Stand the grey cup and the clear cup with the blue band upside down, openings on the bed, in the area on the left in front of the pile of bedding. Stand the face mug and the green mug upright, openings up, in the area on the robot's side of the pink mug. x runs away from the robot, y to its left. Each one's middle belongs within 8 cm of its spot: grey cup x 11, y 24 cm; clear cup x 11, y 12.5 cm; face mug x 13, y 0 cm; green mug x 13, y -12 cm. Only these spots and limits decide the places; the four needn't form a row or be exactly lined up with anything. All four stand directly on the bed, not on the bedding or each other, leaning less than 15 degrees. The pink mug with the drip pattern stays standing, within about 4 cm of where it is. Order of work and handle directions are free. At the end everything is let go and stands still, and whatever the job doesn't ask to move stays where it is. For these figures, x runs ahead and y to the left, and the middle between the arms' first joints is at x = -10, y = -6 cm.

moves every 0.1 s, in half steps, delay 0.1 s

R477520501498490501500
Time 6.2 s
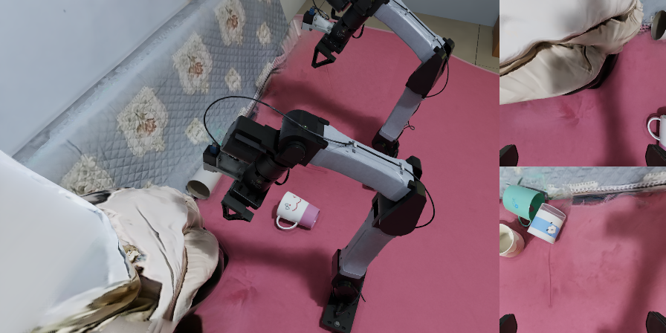C547 R555678527455587520542501591092 L495681390457588518537500593092

R453538503494480501500
R450540500494476501500
R443546498492470501500
R437546494493466503500
R434546493491464504500
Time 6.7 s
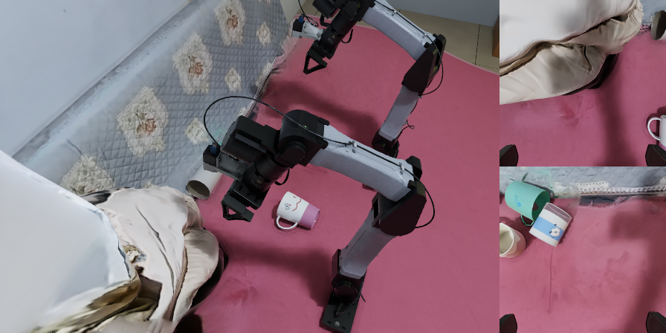C547 R548686530455588513534504594092 L495681390457588518537500593092

R431552492491460504500
R430552495489458505500
R434548493490460507500
R432550494490460507500
R431550492490458507500
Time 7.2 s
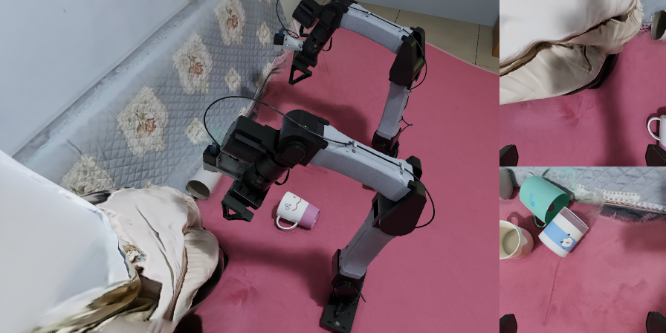C547 R536698532454589498515510598092 L495681390457588518537500593092

R438544492492460506500
R432542494491458510500
R425532497493458514500
R429520498496462517500
R427522497494460518500
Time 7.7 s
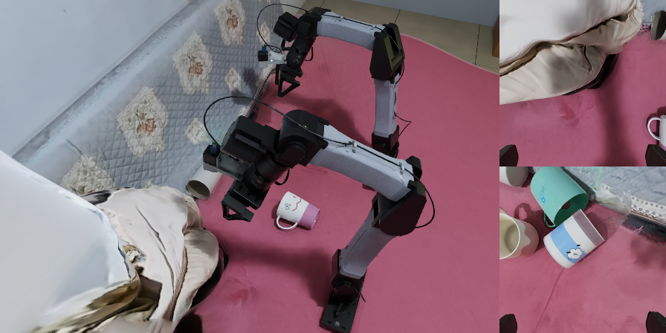C547 R526712532459589480494519598092 L495681390457588518537500593092

R424524495494456518500
R430520495494462518500
R434528489493460514500
R431530486491456515500
R436520488494462516500
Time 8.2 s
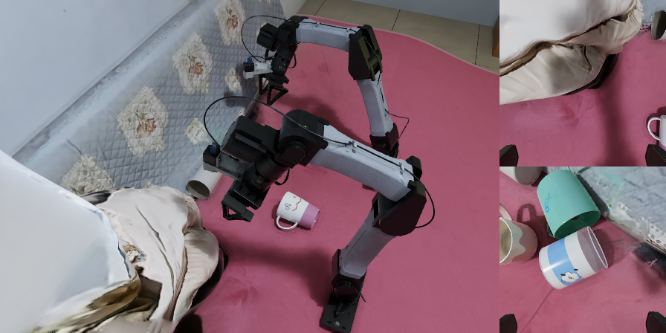C547 R515722533462586466473524593092 L495681390457588518537500593092

R440528482492462517500
R444524481493462518500
R444522481493464518500
R451522477494468518500
R459516476494472518500
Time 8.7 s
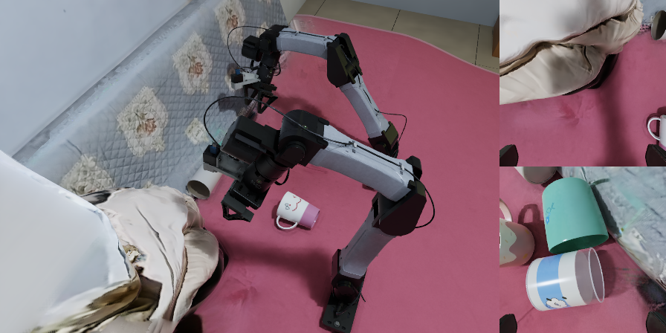C547 R506731532468583454454528584092 L495681390457588518537500593092

R466508476496476515500
R469502478496480515500
R472502481497484512500
R475502482497486512500
R476502484496486511500
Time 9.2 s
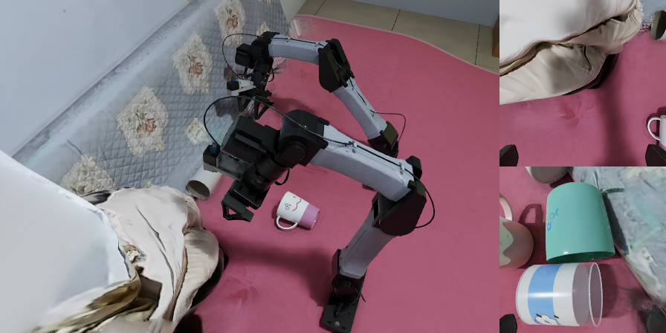C547 R502736529471581449443528578092 L495681390457588518537500593092

R476502484496486511500
R476502484496488511500
R478498485496490511500
R482492488498492510500
R483490490498494510500
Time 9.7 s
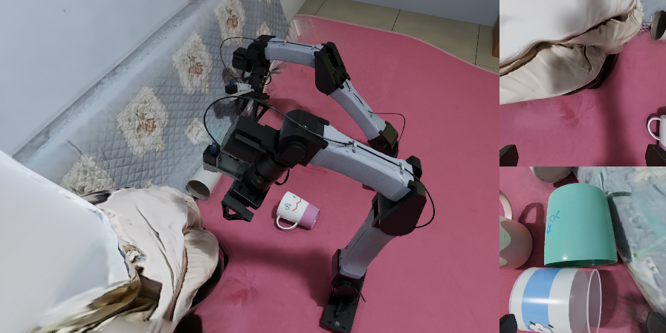C547 R500738528472580447439528574092 L495681390457588518537500593092

R485490489497496508500
R485490489497496508500
R485490489497496508500
R487492490496496506500
R493496494
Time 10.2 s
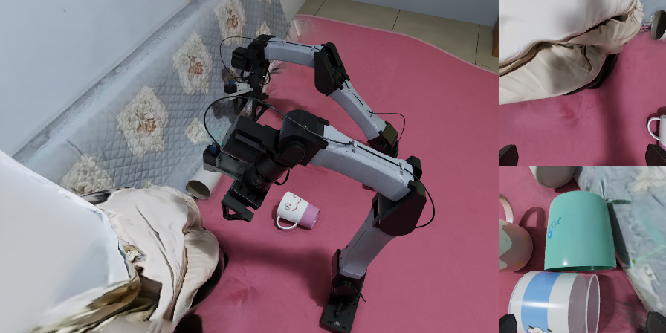C547 R499737527471579446437527573092 L495681390457588518537500593092

hold
hold
hold
hold
hold
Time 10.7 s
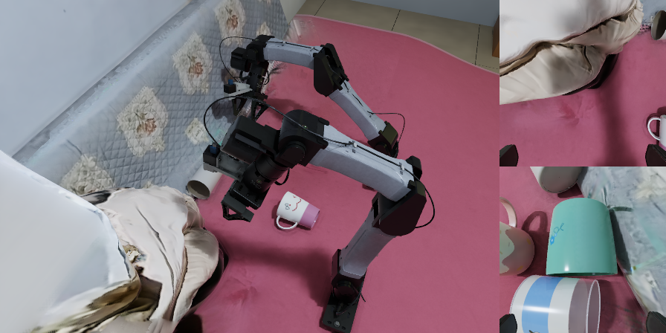C547 R498737527471578445436527572092 L495681390457588518537500593092

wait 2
R491524484501502502500
R481546467499502503500
R489550455495502498500
R489532448495502498500
R486520456496504502500
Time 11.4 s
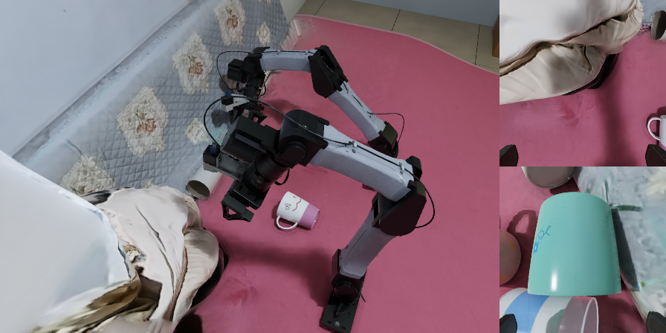C547 R495747522471578444435527571092 L495681390457588518537500593092

R490512465496506502500
R494506470497506499500
R492502475500506500500
R494502476
R498500479
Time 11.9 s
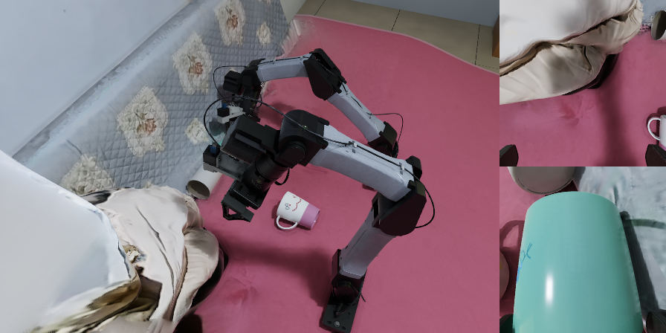C547 R492754516470577443435527571092 L495681390457588518537500593092

R500500485
R501500487
R502496490
R502496488
R502500488
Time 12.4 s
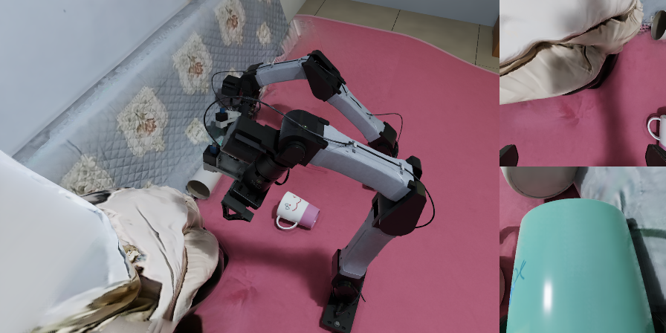C547 R491756514470577443435527571092 L495681390457588518537500593092

R504498489
R504496489
R503498492
R504496494
R505496496
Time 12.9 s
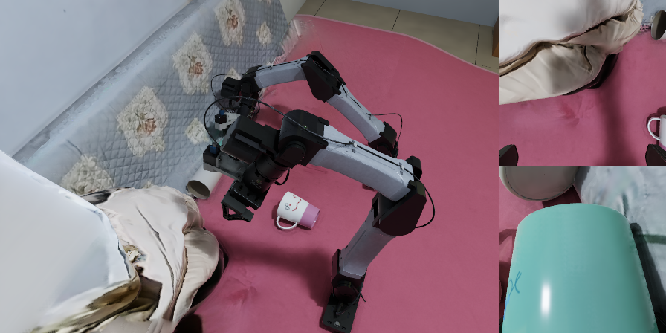C547 R490757513470576443435527571092 L495681390457588518537500593092

R506494498
R506494498
R506494498
R506494498
R504492498
R506492498
